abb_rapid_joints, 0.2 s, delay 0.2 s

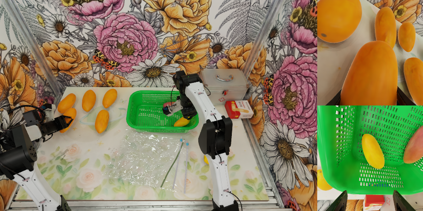R joints 17 132 134 -86 11 -88, 454 -204 141, 15 -15 -98, 96 24 11, 70. L joints 28 115 66 2 40 -2, 467 430 57, 76 -33 -56, -1 -87 50, 61. Camera -136 -47 878, 65 -2 -76, -1 -100 1
T_ROB_R: MoveAbsJ [16.7,132.3,134.2,-86.5,10.7,-88.2], vmax, fine, tool0;
T_ROB_R: g_MoveTo 70.4;
T_ROB_L: MoveAbsJ [28.4,115.3,65.6,1.5,39.9,-1.6], vmax, fine, tool0;
T_ROB_L: g_MoveTo 60.9;

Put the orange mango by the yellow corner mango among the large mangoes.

T_ROB_R: MoveAbsJ [17.8,135.4,132.2,-80.6,13.3,-89.2], vmax, fine, tool0;
T_ROB_R: g_MoveTo 71.2;
T_ROB_L: MoveAbsJ [29.4,117.8,65.6,5.3,42.3,0.3], vmax, fine, tool0;
T_ROB_L: g_MoveTo 21.1;
